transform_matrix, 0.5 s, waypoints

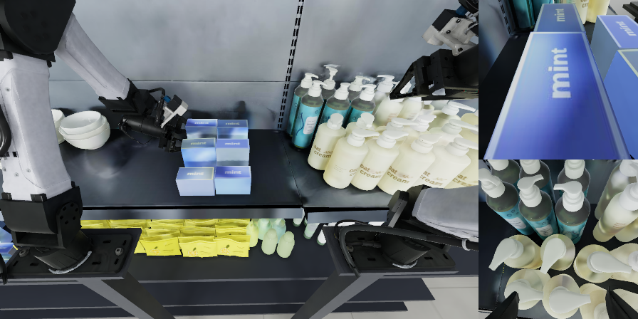R 212 -361 244, 66 10 -75, 7 -100 -7, 72. L 332 128 50, 0 -93 -36, -100 0 0, 71. Camera -165 3 404, 75 -2 -66, -2 -100 1
right matrix: 0.749 0.068 0.659 0.212 0.007 -0.995 0.096 -0.361 0.663 -0.068 -0.746 0.244; gripper: 0.072
left matrix: -0.003 -1.000 -0.001 0.332 -0.363 0.002 -0.932 0.128 0.932 -0.002 -0.363 0.050; gripper: 0.071

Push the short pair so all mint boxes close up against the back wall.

right matrix: 0.749 0.068 0.659 0.213 0.005 -0.995 0.097 -0.360 0.663 -0.069 -0.746 0.244
left matrix: 0.004 -1.000 0.013 0.336 -0.371 -0.014 -0.929 0.175 0.929 -0.001 -0.371 0.066; gripper: 0.072
